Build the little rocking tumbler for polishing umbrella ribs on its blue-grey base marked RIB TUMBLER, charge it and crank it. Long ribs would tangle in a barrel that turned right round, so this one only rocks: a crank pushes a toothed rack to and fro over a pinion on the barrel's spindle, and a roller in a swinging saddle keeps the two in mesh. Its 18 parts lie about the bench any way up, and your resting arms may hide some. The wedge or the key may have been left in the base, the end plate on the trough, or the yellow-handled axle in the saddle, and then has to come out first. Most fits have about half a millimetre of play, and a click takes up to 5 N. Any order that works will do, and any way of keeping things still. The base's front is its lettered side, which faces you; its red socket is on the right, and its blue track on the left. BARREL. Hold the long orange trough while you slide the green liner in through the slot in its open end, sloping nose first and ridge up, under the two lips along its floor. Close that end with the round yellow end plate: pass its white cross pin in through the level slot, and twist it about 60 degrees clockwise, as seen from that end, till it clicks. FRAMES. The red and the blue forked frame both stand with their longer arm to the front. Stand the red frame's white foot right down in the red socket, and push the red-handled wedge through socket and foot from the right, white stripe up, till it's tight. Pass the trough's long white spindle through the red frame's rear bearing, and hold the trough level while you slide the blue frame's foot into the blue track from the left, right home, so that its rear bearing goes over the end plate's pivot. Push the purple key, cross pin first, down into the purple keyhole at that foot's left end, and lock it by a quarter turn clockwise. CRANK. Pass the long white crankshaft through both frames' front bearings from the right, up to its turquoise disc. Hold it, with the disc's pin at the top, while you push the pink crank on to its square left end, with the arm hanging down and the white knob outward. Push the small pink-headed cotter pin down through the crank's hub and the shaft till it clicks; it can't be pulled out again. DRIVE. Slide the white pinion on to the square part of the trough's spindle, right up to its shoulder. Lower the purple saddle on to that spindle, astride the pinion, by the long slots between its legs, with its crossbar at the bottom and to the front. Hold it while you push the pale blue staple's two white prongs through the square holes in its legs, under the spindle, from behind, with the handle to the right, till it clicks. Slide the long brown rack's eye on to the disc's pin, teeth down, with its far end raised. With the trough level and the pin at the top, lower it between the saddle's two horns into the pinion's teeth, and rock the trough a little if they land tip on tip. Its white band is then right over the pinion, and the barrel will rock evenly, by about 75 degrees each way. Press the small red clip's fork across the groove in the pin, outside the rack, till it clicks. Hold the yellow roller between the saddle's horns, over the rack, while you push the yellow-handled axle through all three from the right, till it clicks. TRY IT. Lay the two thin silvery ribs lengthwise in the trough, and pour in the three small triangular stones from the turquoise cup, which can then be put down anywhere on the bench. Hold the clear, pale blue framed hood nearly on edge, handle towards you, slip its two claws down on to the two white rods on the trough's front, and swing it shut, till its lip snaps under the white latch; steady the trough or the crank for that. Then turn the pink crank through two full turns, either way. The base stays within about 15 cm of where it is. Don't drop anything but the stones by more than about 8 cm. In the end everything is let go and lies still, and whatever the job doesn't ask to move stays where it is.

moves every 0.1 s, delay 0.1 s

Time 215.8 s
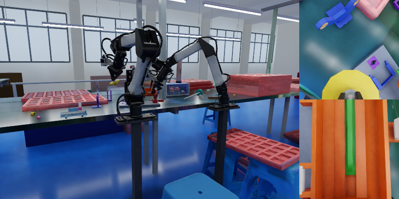C510 R502549587450586512481475595068 L443520542470581550544466583009

L523488510505498469492
L523489513504498468492
L523491513503498468492
L523493514501498468492
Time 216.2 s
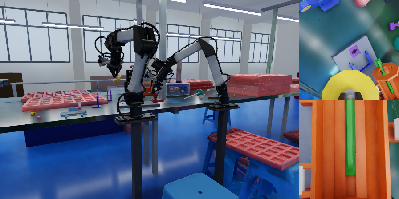C510 R502549587450586512481475595068 L445516547489584553530452583009

L524495516500499468492
L524497518498500467492
L525499518497500467492
L526502519495500467492
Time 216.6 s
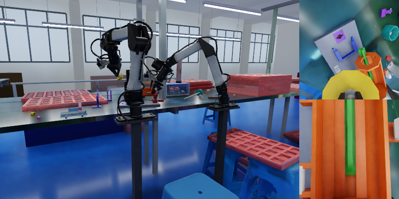C510 R502549587450586512481475595068 L447516555511585552515447583009

L526503519493500468492
L527505520491500468492
L528507521491500468492
L530510521490501467492
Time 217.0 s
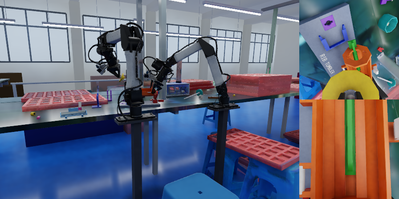C510 R502549587450586512481475595068 L449519563531582547501450586009

L530512521489500467492
L525516522488500468492
L522520522488500470492
L520513514490500476492
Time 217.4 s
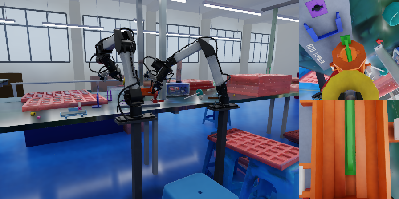C510 R502549587450586512481475595068 L451528573550577540491459591009

L514516508492500481492
L509517504494499484492
L504520504495499486492
L503519503495499487492
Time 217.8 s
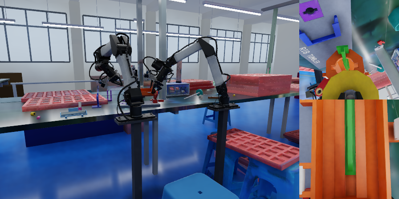C510 R502549587450586512481475595068 L451536577558573535487466593009

L501516503497500490492
L499510502500500492492
L499508501501500493492
L500508500500499494492
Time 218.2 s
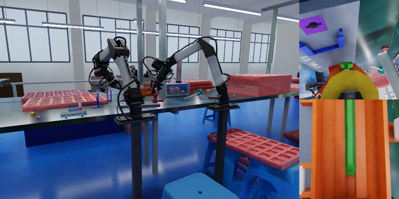C510 R502549587450586512481475595068 L449542578560573533486469594009

L501507499500499494492
L503504499500500493492
L507505497498500492492
L510507496498500492492
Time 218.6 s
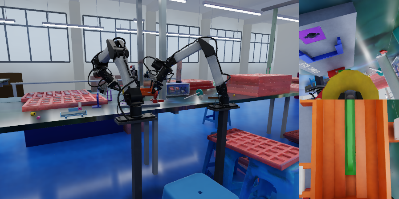C510 R502549587450586512481475595068 L448544578560573534486468594009

L512506496498500492492
L513506496497500492492
L514506494496500491492
L514506493496499491492
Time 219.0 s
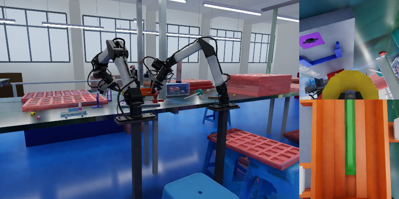C510 R502549587450586512481475595068 L447545579559573535486466593009

L514505492496499490492
L514505492496499490492
L513503493496499490492
L513503493496499490492
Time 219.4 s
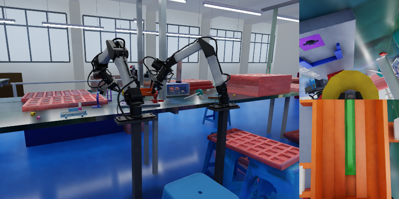C510 R502549587450586512481475595068 L447545579560572535486467593009

L512502493496500492492
L510501493496500493492
L507499494496500495492
L505499495497500497492
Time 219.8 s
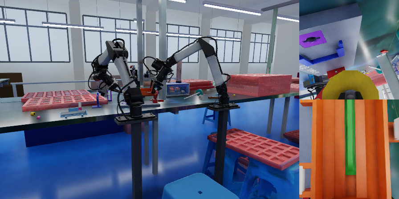C510 R502549587450586512481475595068 L450546578564569534483469594009

L503499496
L502499498
hold
hold
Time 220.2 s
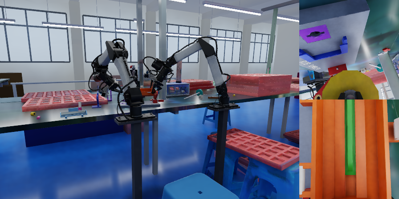C510 R502549587450586512481475595068 L450546577565569533482471594009

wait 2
L503500501
L505500502
L507499504501500500492
L506498506
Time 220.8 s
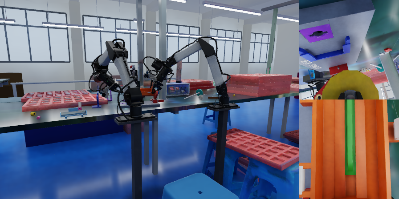C510 R502549587450586512481475595068 L452547577566568532483473595009

L507496507503499501492
L507496507503499502492
L507495508504499502492
L504492510506500504492
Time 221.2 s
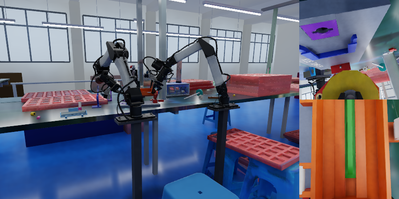C510 R502549587450586512481475595068 L455549576568567529482477596009

L504490511507500504492
L504489510507500505491
L505488510507500505492
L505486509507500505492
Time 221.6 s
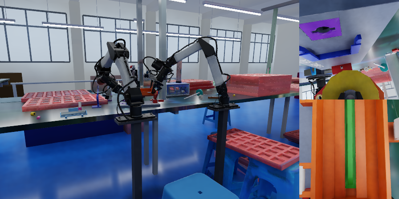C510 R502549587450586513482475595068 L458550576569567528482478596009

L501485510508500505492
L499486509508499505492
L497486509508499505492
L497486509507499505492
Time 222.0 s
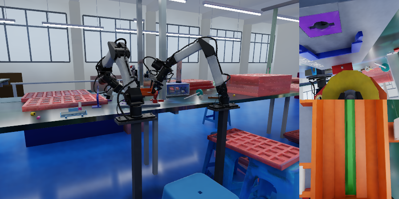C510 R502549587450586513482475595068 L459550576569567528483478596009

L497485510508500505492
L497486510508500505492
L497487508507500504492
L497491506505500503492
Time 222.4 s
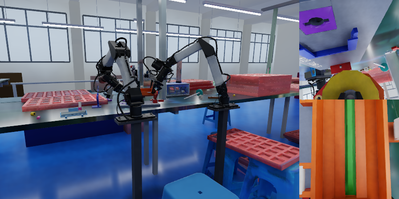C510 R502549587450586513482475595068 L458547577567568531483473595009

L498497504
L498500503
L499500502
hold
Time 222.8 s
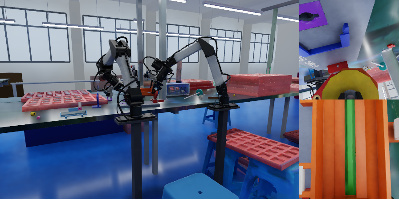C510 R502549587450586513482475595068 L458546578566568532483471594009

hold
L499499502
L499499503
L499499503
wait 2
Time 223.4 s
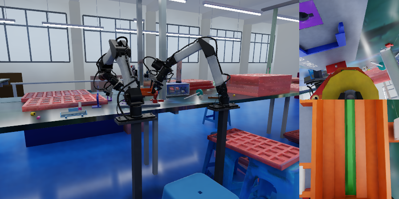C510 R502549587450586512482475595068 L458545579565568533484470594009

L500502499
L500502499
L500502499
L500503499
L501503499
L501503499
L501503499
L501503499
L501503499
L501503499
L501503499
L501502499
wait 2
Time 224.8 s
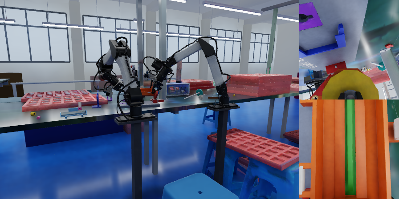C510 R502549587450586512482475595068 L458546579565568533484470594009

hold
L500500498
L500500496
L500500496
L500500497
L500500497
L500500497
L500500497
L500500497
L500500497
L500500497
L500500498
hold
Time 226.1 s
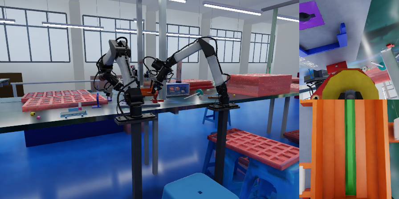C510 R502549587450586512482475595068 L458546579566568532483472594009

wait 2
L502499501
L503499502501499500492
L505498502
L507496504501499499491
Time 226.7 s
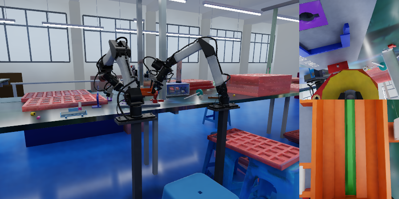C510 R502549587450586512481475595068 L459547578566568531483473595009

L507494506
L509493506
L512493506
L514492506
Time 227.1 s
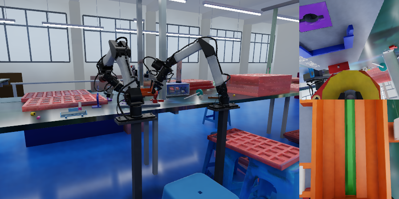C510 R502549587450586512481476595068 L459548578566568531482474595009

L516491506
L518490505502502497491
L521489505501502496492
L524488504501503494492
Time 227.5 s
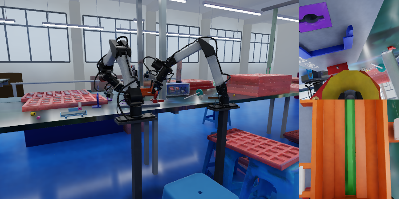C510 R502549587450586513481475595068 L459548578565568533481473594009

L524488504501503494492
L527487504501503493492
L530486504501504492492
L530486504501504492492
L530486504501504492492
L530486504501504492492
L530486504501504492492
L530486503500504492492
L530486503500504492492
L530486503500504492492
L530486503500504492492
L530486503500504492492
L522490503500503495492
L515493502501502497492
L510495502501502498492
L511495502
L507497501500501499492
L504498500
L501499500500501500492
L499501499500500501492
L497501499
L495501499
L492500499
L493500500
L494500500
L494500502
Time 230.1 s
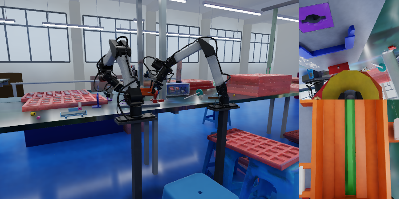C510 R502549587450586512481475595068 L459547577566568532482473594009

L494500503
L494500503
L494500503
L495501504
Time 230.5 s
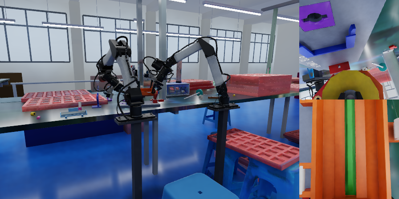C510 R502549587450585512481475595068 L458547577566568532482473594009

L496503503
L497504501
L498503500
L498502500
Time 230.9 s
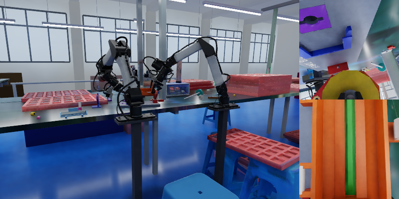C510 R502549587450585512482475595068 L458547578566568532482473594009

hold
hold
L500499502501500500492
L501497504502501500492
L501497504
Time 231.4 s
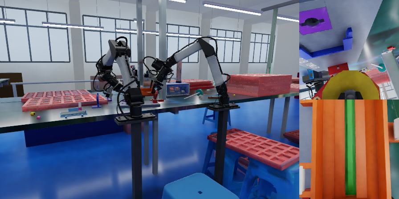C510 R502549587450585512482475595068 L457547578565568533482472594009

L501497503
L503499501
L503500500
L503500500
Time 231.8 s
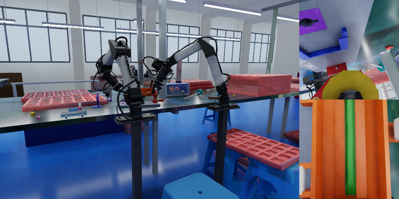C510 R502549587450585512482475595068 L457547578565568533483471594009

L503500500
L503500500
L503499500
L503499500
L502499500
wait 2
L503499501
L505499502501499499491
L507499502
L508499502
L509499501501499499491
L509498501501500499491
L506496502
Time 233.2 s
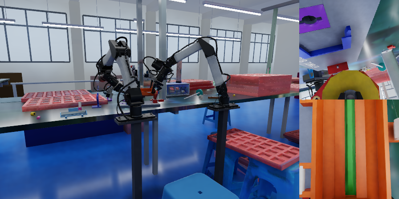C510 R502549587450585512482475595068 L458547578566568532482473595009

L504495503
L503496503
L503497502503500501491
L503497503
L504498503
L504498503502499500491
L504498503
L504497504
L504496504
L504495504
L503495504
L506495505
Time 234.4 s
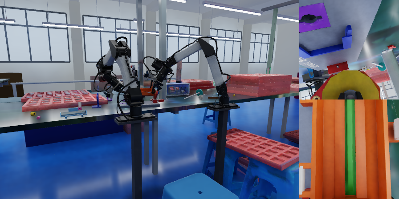C510 R502549587450585512482475595068 L458547578566568532482473595009

L509496505
L511496506
L513496505
L514494504
L515492502502501499491
